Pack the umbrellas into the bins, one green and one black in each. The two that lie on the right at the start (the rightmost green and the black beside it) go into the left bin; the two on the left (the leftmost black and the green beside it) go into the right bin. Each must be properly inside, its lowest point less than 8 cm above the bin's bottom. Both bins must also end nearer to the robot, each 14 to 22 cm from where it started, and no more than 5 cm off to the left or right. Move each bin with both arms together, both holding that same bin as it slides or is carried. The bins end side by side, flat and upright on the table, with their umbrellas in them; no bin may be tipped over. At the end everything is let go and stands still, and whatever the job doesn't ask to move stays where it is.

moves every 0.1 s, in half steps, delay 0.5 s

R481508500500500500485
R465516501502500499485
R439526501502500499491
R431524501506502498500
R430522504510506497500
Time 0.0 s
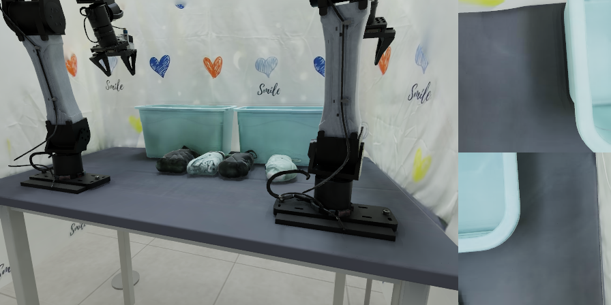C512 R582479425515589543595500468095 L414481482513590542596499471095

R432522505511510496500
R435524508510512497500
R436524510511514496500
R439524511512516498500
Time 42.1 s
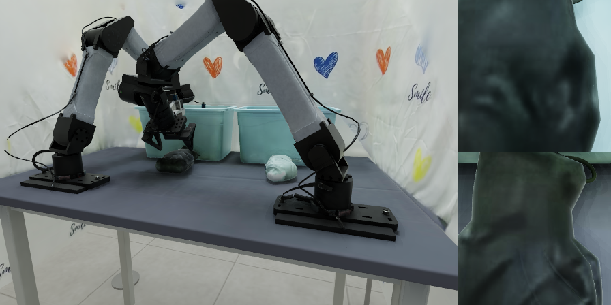C512 R465538441515582555597498478094 L469541490540591494477504403080

R505530509 L497376499507498496500
R507530508 L496382495505498496500
R507530508 L495396491
R509530508 L496408493
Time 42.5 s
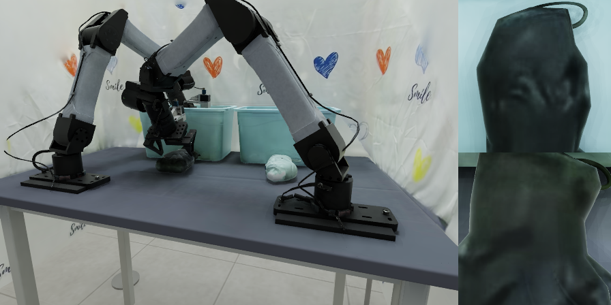C512 R465542444514582555598498478094 L470528491540591495477505403080

R508526506 L496432493
R508526506 L496450493
R508526506 L499462496
R508526506 L500466500
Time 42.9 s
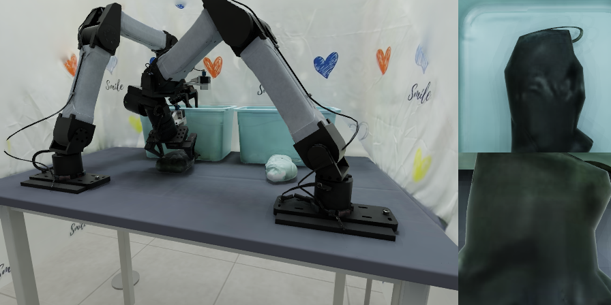C512 R465545445513582556598499478094 L470513492541591497477507403080

R508526504 L503466501
R507524502 L501468502
R506520500 L503470503
R508518499 L502470506
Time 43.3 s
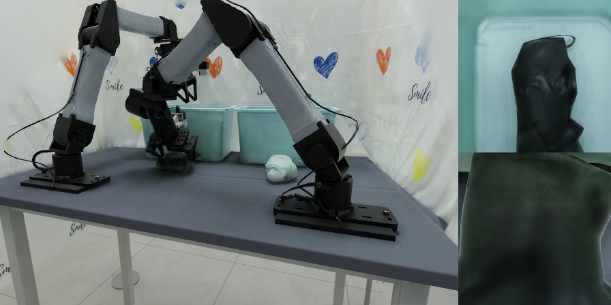C512 R465546446513582556598499478094 L470502491542591497477508403080

R508516499 L504470505
R510516499 L504472505
R510516499 L503478503
R508512499 L503484503
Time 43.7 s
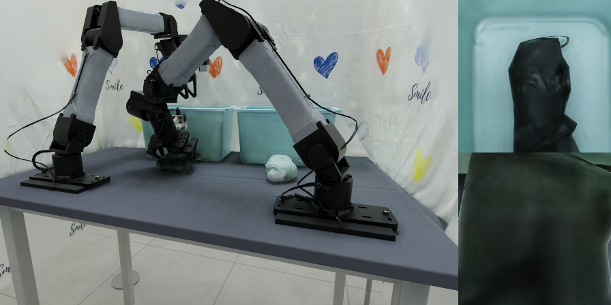C512 R465548447513582556598499478094 L470499491541591496477506403080

R502506499 L504486505
L504486507505498496500
L504486507505498496500
L504488507505498496500
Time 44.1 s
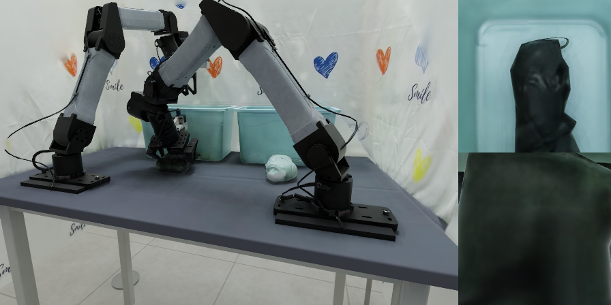C512 R466549447514582555598498479094 L470496491541591496477506403080

L504490505
L504492505
L501492504
L501494502
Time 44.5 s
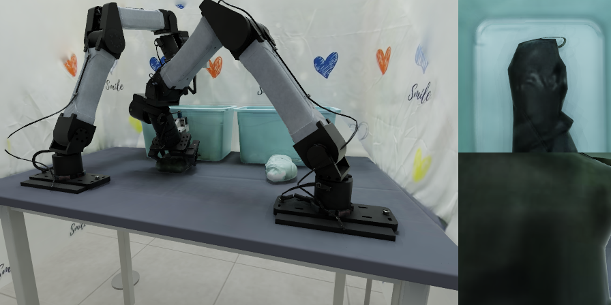C512 R466550447513583554598498479094 L469496491541591496477506403080

hold
R500500500500502500460
R500498500500502500460
R500498500500502500460
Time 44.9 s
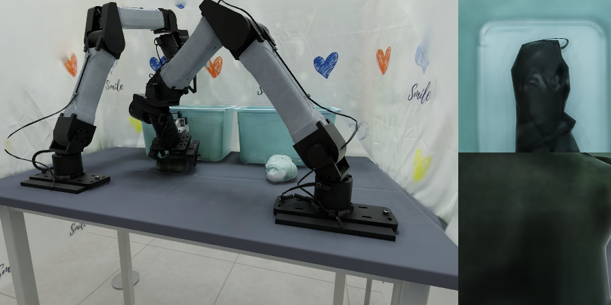C512 R466550447513583554598498479094 L470495491541591497477507403080

R500498500500502500460
R500498500500502500460
R501498502502502499460
R498484492
